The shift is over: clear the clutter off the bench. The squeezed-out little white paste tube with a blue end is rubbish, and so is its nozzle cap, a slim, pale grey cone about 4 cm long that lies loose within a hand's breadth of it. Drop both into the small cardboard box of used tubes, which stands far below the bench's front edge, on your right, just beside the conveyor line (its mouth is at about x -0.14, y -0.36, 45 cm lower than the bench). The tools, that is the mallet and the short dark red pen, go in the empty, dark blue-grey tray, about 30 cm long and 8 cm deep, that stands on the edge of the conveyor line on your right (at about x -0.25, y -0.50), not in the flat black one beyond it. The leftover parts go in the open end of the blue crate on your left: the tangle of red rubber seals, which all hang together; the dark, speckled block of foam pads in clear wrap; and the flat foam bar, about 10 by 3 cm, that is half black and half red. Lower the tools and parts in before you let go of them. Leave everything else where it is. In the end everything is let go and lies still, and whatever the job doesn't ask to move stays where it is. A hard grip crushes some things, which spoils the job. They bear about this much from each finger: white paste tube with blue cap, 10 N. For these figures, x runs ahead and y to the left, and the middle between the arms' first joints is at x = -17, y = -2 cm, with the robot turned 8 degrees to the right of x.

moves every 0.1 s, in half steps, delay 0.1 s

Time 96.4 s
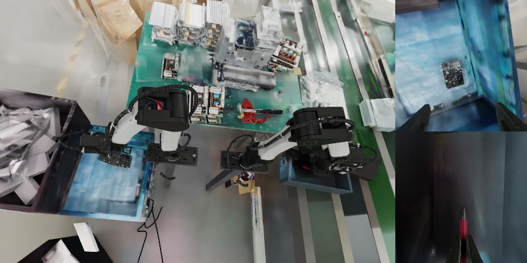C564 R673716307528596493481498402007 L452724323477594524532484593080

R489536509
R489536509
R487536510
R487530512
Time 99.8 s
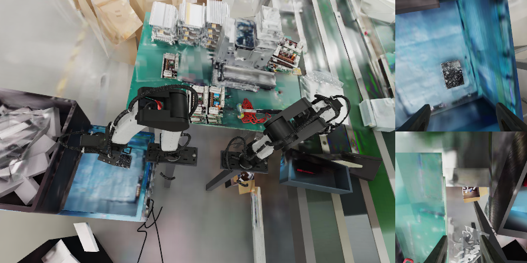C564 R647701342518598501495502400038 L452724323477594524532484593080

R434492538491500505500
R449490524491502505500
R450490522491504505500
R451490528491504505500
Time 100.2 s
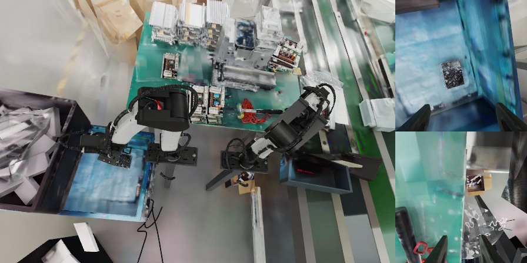C564 R639702351515599502499502400038 L452724323477594524532484593080

R443490543491502505500
R460486533492502503500
R464482535494504503500
R459482539494504503500
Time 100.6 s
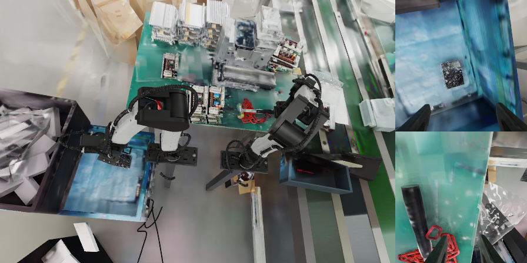C564 R630703359511599501501501400038 L452724323477594524532484593080

R450484549495500505500
R456486538495500505500
R465486528495502505500
R471486524494502503500
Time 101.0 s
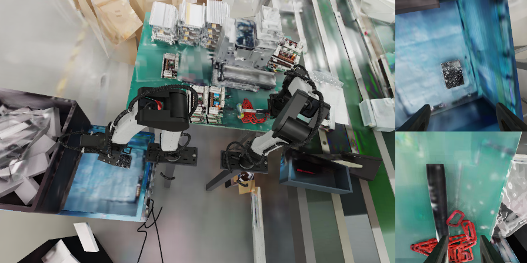C564 R623703368510600501503501400038 L452724323477594524532484593080

R469484524494500503500
R472484520
R477484513494502503500
R483486506494502503500
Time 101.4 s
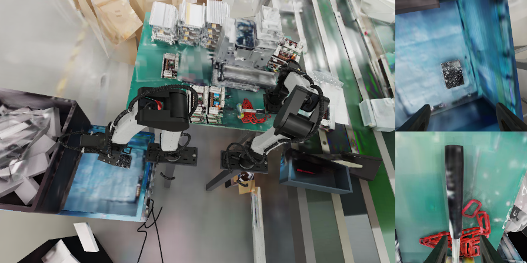C564 R619703373509600502505502400038 L452724323477594524532484593080

R484486504494500503500
R486486504494500503500
R484486504494498503500
R484486504494498503500
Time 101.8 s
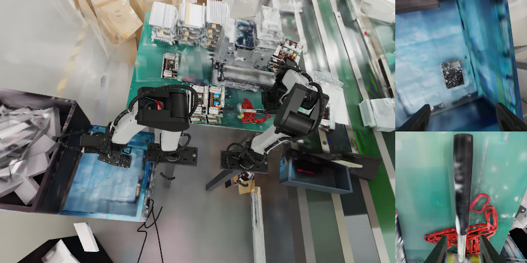C564 R617703375507600502504502400038 L452724323477594524532484593080

R488486501494498503500
R494484497494500501500
R495484493494500501500
R497484492494500501500
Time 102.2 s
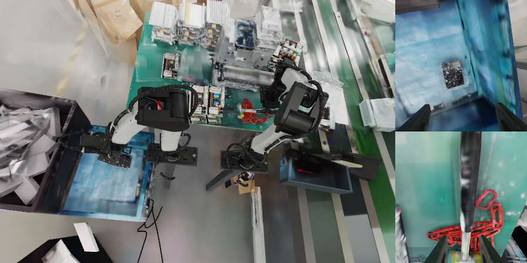C564 R616703376507600503504502400038 L452724323477594524532484593080

R497484490492498501500
R497484490494498501500
R497488490494498501500
R497496488494498501500
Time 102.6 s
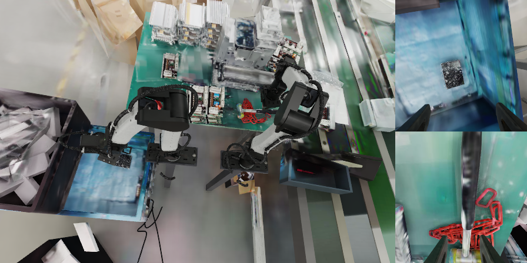C564 R615702376506600502505501400038 L452724323477594524532484593080

R499496492
hold
hold
hold
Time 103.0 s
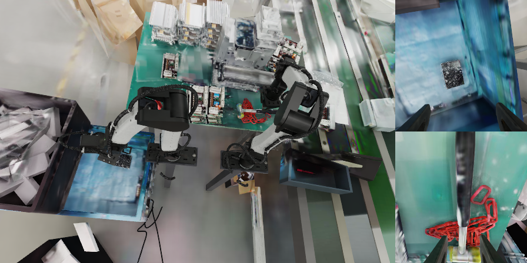C564 R615701375505600499505499400038 L452724323477594524532484593080

hold
R500530500500502498500
R500560498
R500568498
R502574498
R505568507505504495500
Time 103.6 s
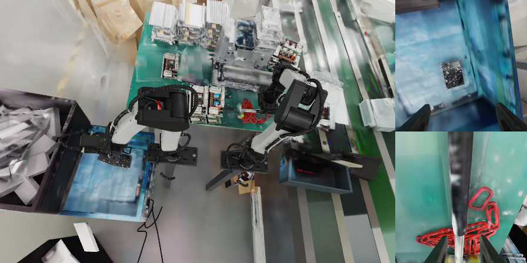C564 R614708374505600496505496400038 L452724323477594524532484593080

R505550509507504495500
R505534507505504495500
R505516509505504495462
R505514505504504498462
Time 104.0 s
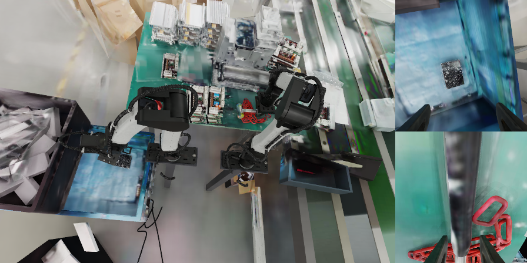C564 R614713375505600499505498400019 L452724323477594524532484593080

R504514500502504498482
R504514500502504498482
R504514500502504498482
R504496500
R502478500
R502460500
R503444506
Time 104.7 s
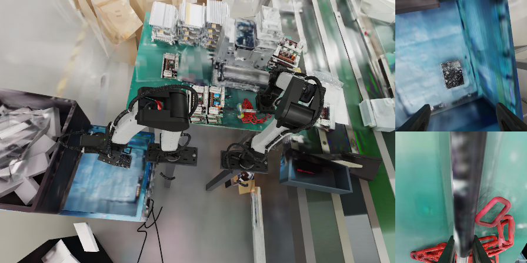C564 R614713375506600498504498400020 L452724323477594524532484593080

R503428506
R501416508
R498430502
R496444497
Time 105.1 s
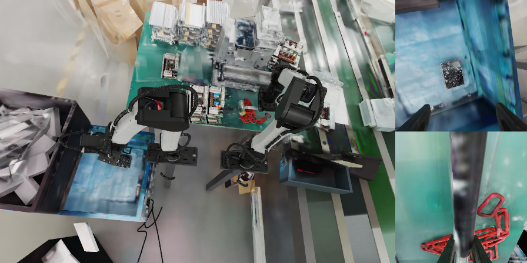C564 R615707377506600499503499400020 L452724323477594524532484593080

R495460493
R495464495
R498464498
R498464500
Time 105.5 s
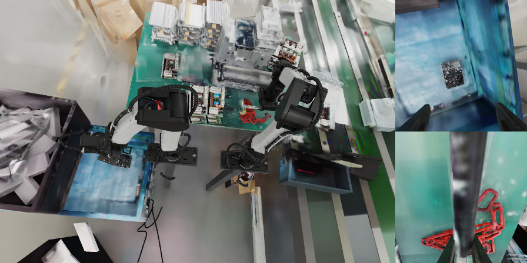C564 R615706376506600497503497400020 L452724323477594524532484593080

R498468502
R500480500
R500492498
hold
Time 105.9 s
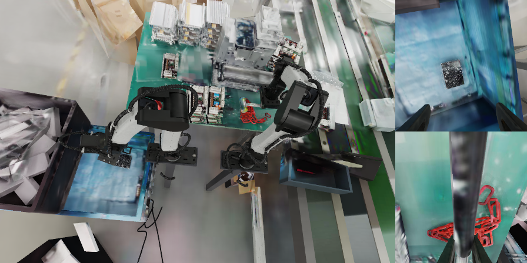C564 R615702376507600499503499400020 L452724323477594524532484593080

hold
hold
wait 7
R518500480
R537498457502502500490
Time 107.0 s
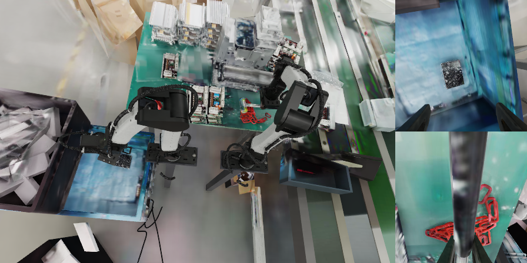C564 R615702375506600499503498400020 L452724323477594524532484593080

R552498435502506500490
R537504441
R533510440
R534514433495498505490
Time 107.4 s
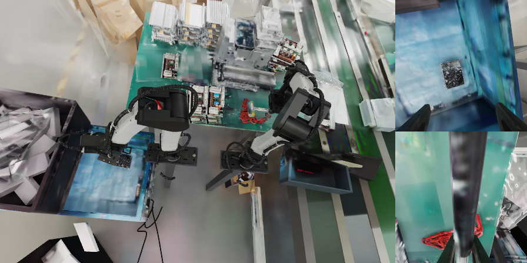C564 R623699368508600502498502400020 L452724323477594524532484593080

R543512420495500505490
R530510436495500505490
R525510439495496505490
R524512433495496507490
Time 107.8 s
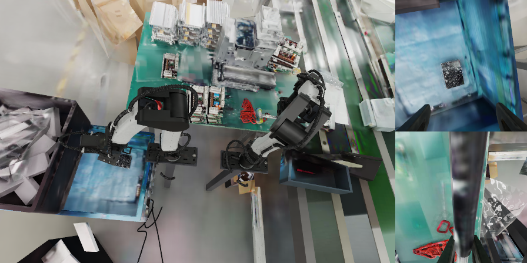C564 R632698359509600501495502400020 L452724323477594524532484593080

R534514417495498507490
R522512435495498507490
R519512439495494507490
R520514437495494509490
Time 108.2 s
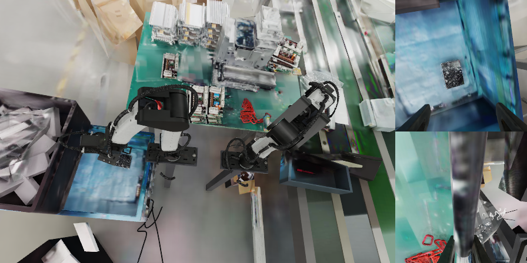C564 R639698350509600500492501400020 L452724323477594524532484593080

R531512424497498508490
R521512439497498506490
R519510445497494506490
R525510444499494506490
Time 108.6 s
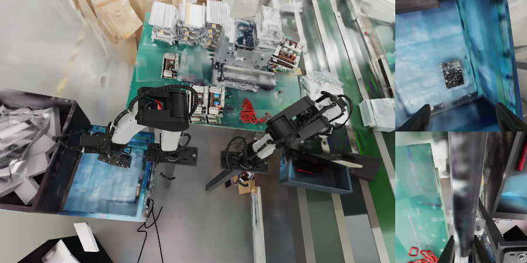C564 R646698339509600499489500401020 L452724323477594524532484593080

R538508433499498506490
R530508450499496506490
R535506457501494506490
R540508453501494506490
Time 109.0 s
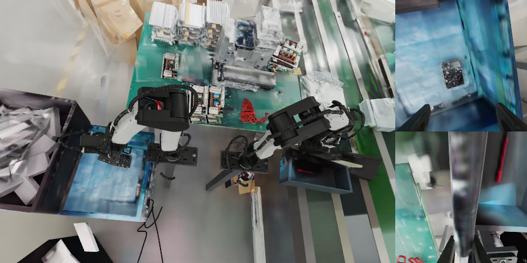C564 R652698329508600498487499401020 L452724323477594524532484593080

R551506437501498506490
R538508451
R537508455500496504490
R540510453501496506490
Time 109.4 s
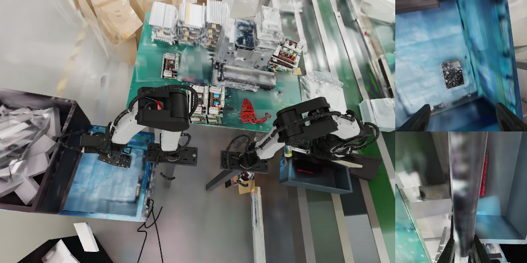C564 R659697320508600498484499401020 L452724323477594524532484593080

R551508439501500506490
R540510451
R535510453501498506490
R536512451501498506490
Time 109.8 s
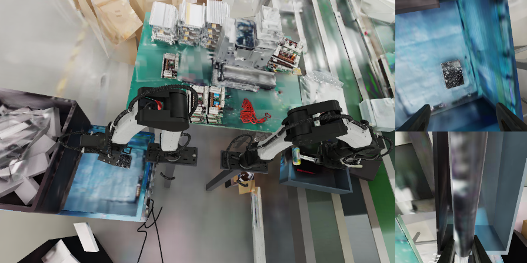C564 R667696311508600498482499402020 L452724323477594524532484593080

R549512440501500506490
R534514449503502506490
R524540463503500506490
R515568476503498508490
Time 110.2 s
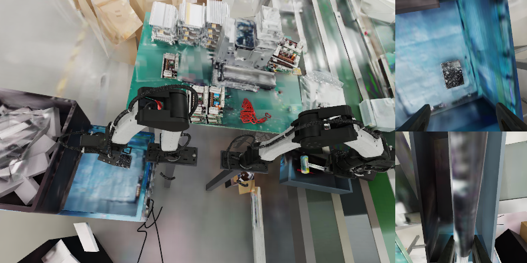C564 R673696302508600497479499402020 L452724323477594524532484593080

R514564484503498506490
R509580491
R502584500
R495586505
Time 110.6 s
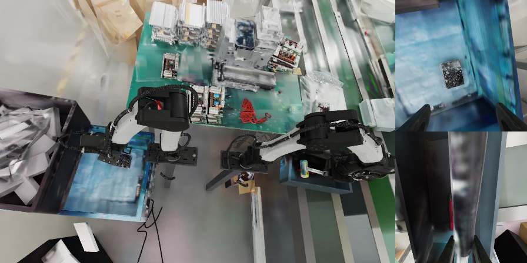C564 R675704300508600497480498402020 L452724323477594524532484593080

R495586505
R499574504
R500568504
R497558504
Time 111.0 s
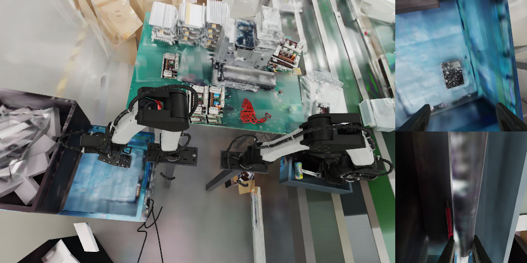C564 R675712300507600497480498402020 L452724323477594524532484593080

R495554505
R491550507
R489550507503498506490
R487552506503500506490
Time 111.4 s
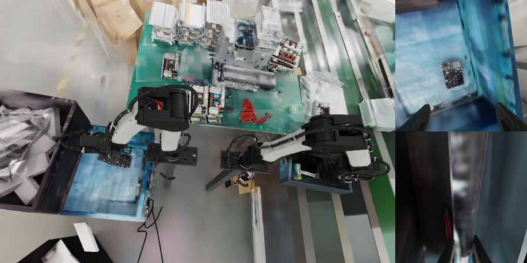C564 R676716300508600497480498402020 L452724323477594524532484593080

R485552506503500508490
R485552506503500508490
R485544506503500506490
R485538506503500506490
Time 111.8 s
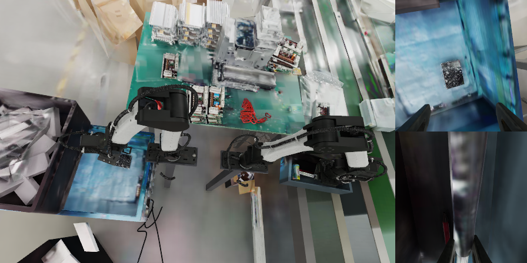C564 R677719300508600497480498402020 L452724323477594524532484593080

R483534506503500506490
R483532506503500506490
R483532506503500508490
R481532506503500508515
